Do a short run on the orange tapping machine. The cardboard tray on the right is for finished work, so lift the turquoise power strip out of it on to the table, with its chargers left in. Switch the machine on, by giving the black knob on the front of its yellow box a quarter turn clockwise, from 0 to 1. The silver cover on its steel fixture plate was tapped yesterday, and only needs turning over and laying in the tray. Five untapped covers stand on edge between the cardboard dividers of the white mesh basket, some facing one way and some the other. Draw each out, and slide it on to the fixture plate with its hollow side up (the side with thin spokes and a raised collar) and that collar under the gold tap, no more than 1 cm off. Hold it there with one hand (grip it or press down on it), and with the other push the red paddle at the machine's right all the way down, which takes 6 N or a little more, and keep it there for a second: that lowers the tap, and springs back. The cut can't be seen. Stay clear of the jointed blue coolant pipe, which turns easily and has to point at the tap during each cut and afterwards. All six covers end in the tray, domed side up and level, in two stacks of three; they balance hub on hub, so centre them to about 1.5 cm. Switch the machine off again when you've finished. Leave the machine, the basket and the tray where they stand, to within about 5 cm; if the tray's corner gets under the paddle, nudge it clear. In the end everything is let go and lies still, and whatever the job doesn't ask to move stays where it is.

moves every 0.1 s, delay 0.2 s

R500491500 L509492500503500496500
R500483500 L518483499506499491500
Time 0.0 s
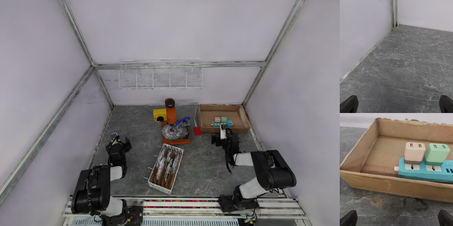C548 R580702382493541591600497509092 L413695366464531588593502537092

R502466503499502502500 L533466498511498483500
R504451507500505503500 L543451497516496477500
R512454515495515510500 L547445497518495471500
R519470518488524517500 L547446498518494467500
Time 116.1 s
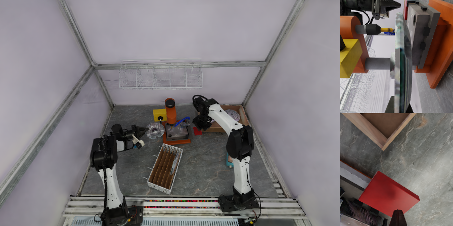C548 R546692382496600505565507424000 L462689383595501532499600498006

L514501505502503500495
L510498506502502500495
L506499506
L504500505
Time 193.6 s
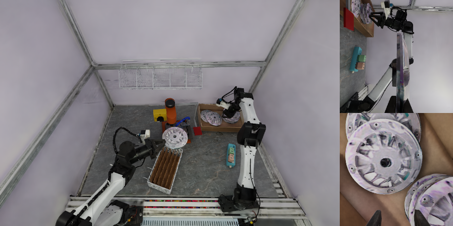C548 R598698418479594526565494576038 L492653339589502546500400503006

R499512490493501502500
R498510493495501501500
R499506496
hold
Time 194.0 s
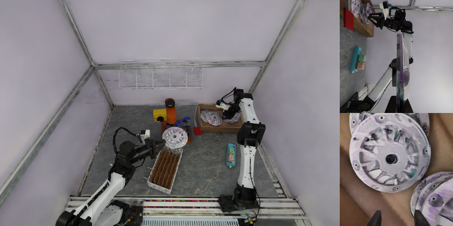C548 R598700415478595521565498576038 L492653339589502546500400503006

R501498501
R500497502
R500496502
R500497502
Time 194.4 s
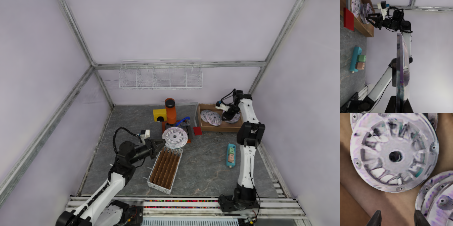C548 R598702414477596518565501576038 L492653339589502546500400503006

R500497502
R500497502
R501497502
R501497502
R500497502
R500507500500499498495
R499516499498498496495
R499524497497498495500
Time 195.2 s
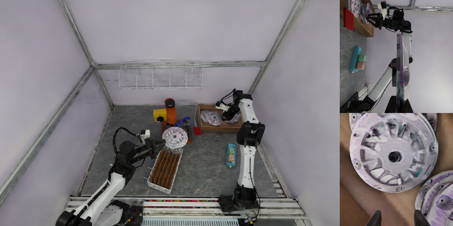C548 R598702414478596519566501576037 L492653339589502546500400503006

R498523498497498495500
R498521499498498496500
R499516501500498497500
R500517500
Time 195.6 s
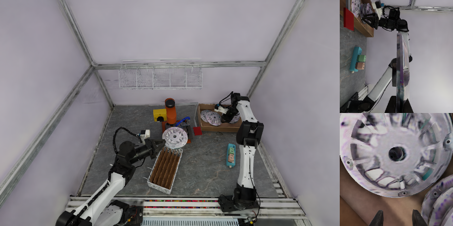C548 R598709413481597515565501576034 L492653339589502546500400503006

R500517500
R499513501500499498500
R499511502
R497508502
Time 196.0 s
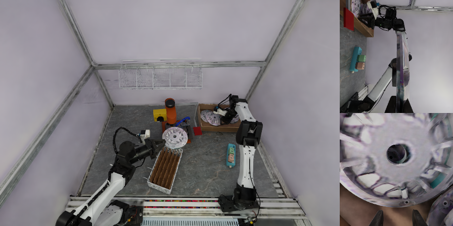C548 R598715413482597514565501576034 L492653339589502546500400503006

R494507502
R492505503
R492505504
R491505504
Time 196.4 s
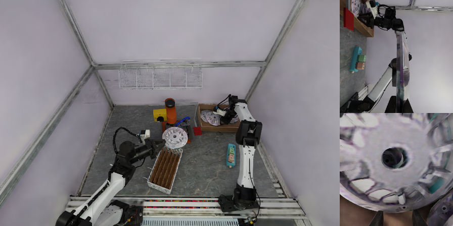C548 R598715414483597515565499576034 L492653339589502546500400503006

R491507503498499501500
R490508501498499502500
R490507501498500503500
R488506502498500504500
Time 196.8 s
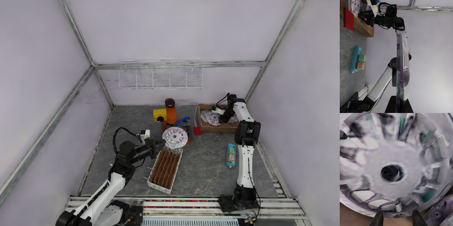C548 R595714417483597518564497577034 L492653339589502546500400503006

R487505504499500504500
R485505503499499505500
R484505502499499505500
R487506501499499505500
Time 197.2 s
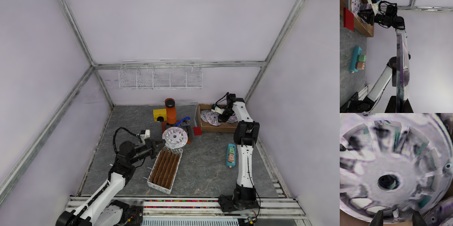C548 R594713419483597519565496576034 L492653339589502546500400503006

R490507500498499504500
R492507499498499504500
R493508499498499503500
R493508497498499503500
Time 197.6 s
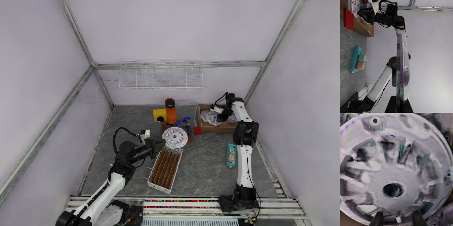C548 R592713420481596520564497576034 L492653339589502546500400503006

R494508497498499503500
R494508497498499502500
R495508497
R497507497
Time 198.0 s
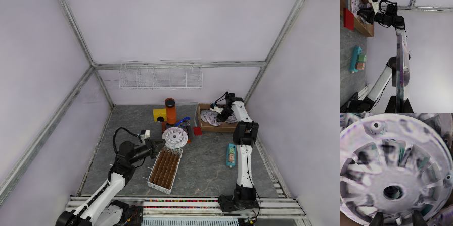C548 R592713420480596520564497577034 L492653339589502546500400503006

R499505498
R500503499
R500503499
R500503499
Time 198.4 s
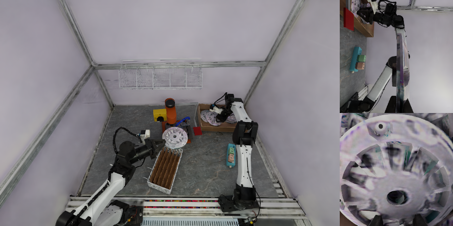C548 R591714419479596519564499577033 L492653339589502546500400503006

R500503499
R500503499
R500503499
R500503499
R500503499
R500503499
R500502499
R501498498
R502494498
R506494494497501498500
R510493490495501496500
R514494486493501493500
R518495482492502491500
R520496481491502489500
R522497480491502488500
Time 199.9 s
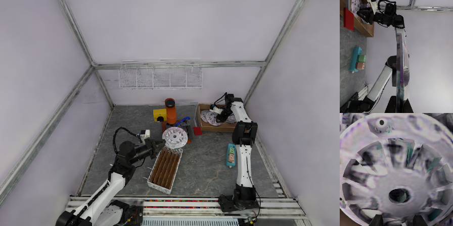C548 R591714418480597516564501577033 L492653339589502546500400503006

R520499482492501488500
R517501487494501490500
R515502489495501492500
R514505489495501492500
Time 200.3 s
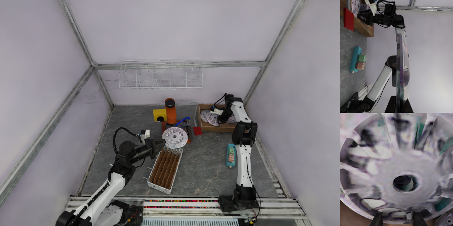C548 R593715415485598511564501576033 L492653339589502546500400503006

R514507489495501492500
R514509489495501492500
R515509489495501492500
R515509489494501492500
R515509489494501492500
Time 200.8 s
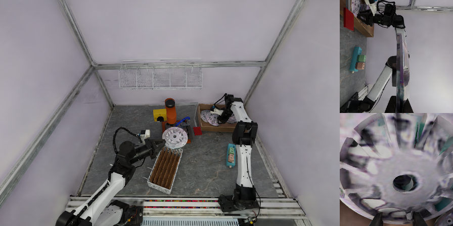C548 R593715415485598512564501576033 L492653339589502546500400503006

R515509489494501492500
R515509489494501492500
R515509489494501492500
R515509489494501492500
R515509489494501492500
R515509489494501492500
R515509489494501492500
R515509489494501492500
R515509489494501492500
R515509489494501492500
R511502493495501493500
R507496496497501495500
R508491495497501495500
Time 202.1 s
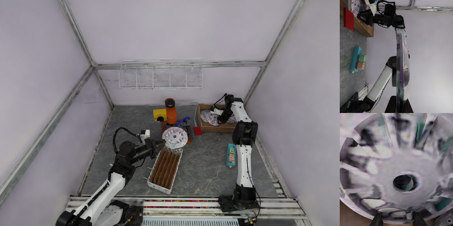C548 R593715415485598512564501576033 L492653339589502546500400503006

R509488495497501495500
R512486493497501494500
R515484491496501493500
R516485490497501493500
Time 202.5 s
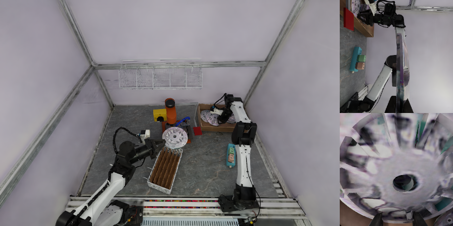C548 R594715415486599509564502576033 L492653339589502546500400503006

R516485492498501494500
R513485493500501495500
R512485494500501495500
R512485494500501495500
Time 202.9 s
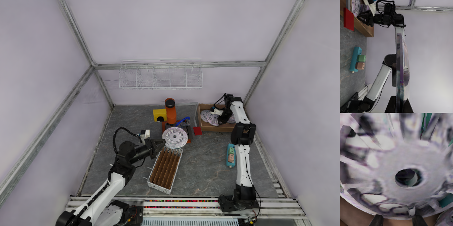C548 R594715414488599507565503576033 L492653339589502546500400503006

R512484495500501495500
R512484495500501495500
R512484495500501495500
R510484496500500496500
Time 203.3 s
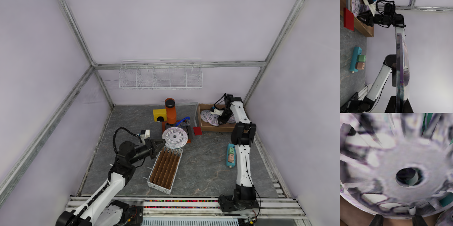C548 R595715413489599506565502576033 L492653339589502546500400503006

R507484500502500497500
R503484504504500499500
R500488506504499500500
R499489505504499500500
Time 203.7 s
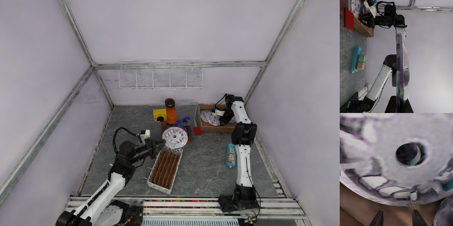C548 R598715411493600503566503575033 L492653339589502546500400503006

R499490505504499500500
R499495503
R499499502
R498503502
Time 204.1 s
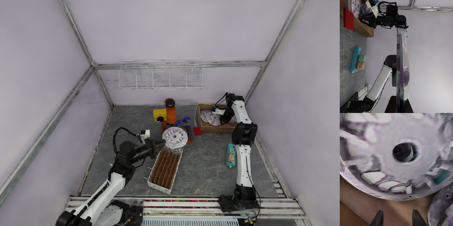C548 R598712412493600505565500576033 L492653339589502546500400503006

R498504501
R499503501
R499503500
R499502500
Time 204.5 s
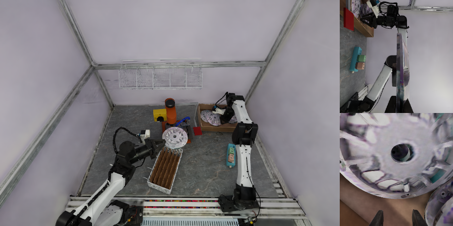C548 R598711412493600507565499576033 L492653339589502546500400503006

hold
hold
hold
R499504501
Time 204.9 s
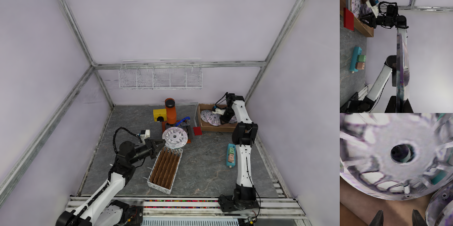C548 R598712412493600506565500576033 L492653339589502546500400503006

R499508501
R499512501
R499514500
R499509501
R500504503
R500501504
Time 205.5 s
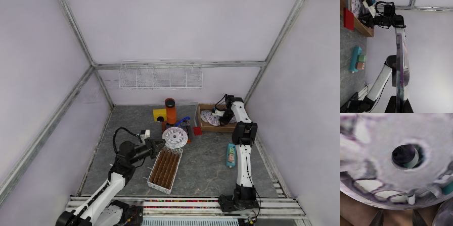C548 R598717411493600504565501576033 L492653339589502546500400503006

R500502503
R499502503
R499502503
R499502503
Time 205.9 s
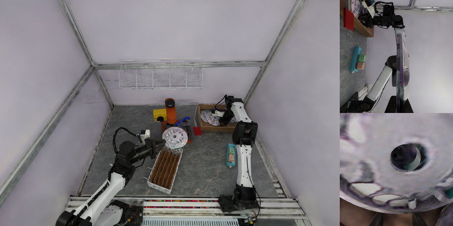C548 R598717411493600505565501576033 L492653339589502546500400503006

R500502503
R500502503
R500502502
R499502501
R499502501
R499502501
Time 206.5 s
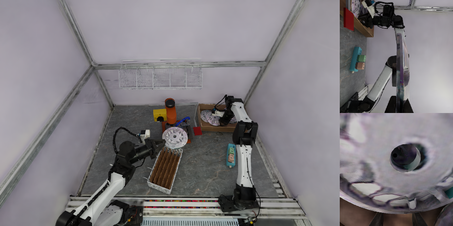C548 R598717411493600505565500576033 L492653339589502546500400503006

R500502501
R500502501
R499502501
R499502501
R499502501
R500502501
hold
R499502502
R497502503
R496502502
R496502501
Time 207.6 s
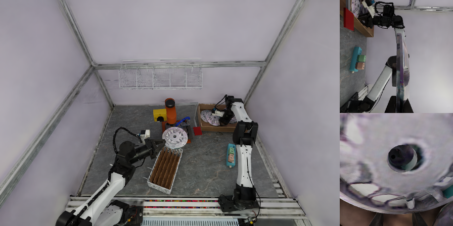C548 R598717412493600507565499576033 L492653339589502546500400503006

R495503500
R494505499496500500500
R493507496495500500500
R493508493494500500500
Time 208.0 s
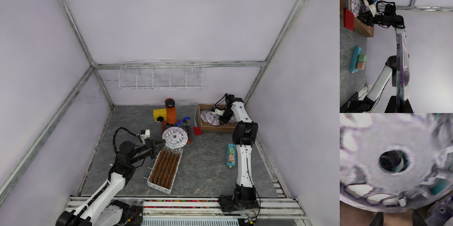C548 R598716415493599511565496576033 L492653339589502546500400503006

R492508491494500501500
R491508493496500503500
R490507494497500505500
R489507495498499506500
